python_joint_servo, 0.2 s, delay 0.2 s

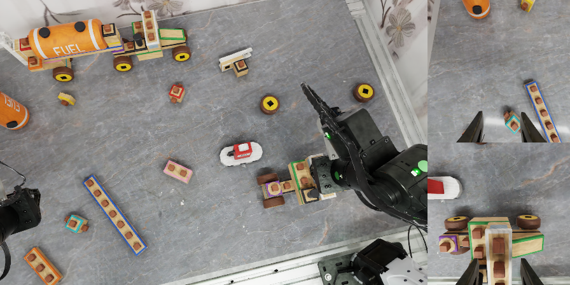R joints 19 68 56 -64 4 20, 222 -241 144, 23 0 -97, -2 -100 -1, 47. L joints 11 70 53 -44 4 5, 296 359 155, 50 5 -87, 10 -99 0, 43. Camera 162 7 759, 26 -6 -96, -22 -98 0
right.servo_j([0.332, 1.193, 0.979, -1.125, 0.074, 0.349])
right.gripper.move(0.047)
left.servo_j([0.201, 1.222, 0.931, -0.763, 0.067, 0.096])
left.gripper.move(0.043)

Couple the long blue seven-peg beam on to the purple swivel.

right.servo_j([0.332, 1.168, 0.984, -1.129, 0.073, 0.344])
left.servo_j([0.181, 1.213, 0.920, -0.766, 0.059, 0.068])
